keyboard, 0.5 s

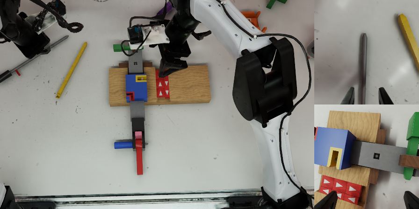R 33 795 380, -40 88 -26, -24 17 96, 92. L -267 811 418, 19 97 17, 66 0 -75, 30. Camera 854, 4 95 31, 100 -4 0

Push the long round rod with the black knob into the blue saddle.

L> d4 f12 w3
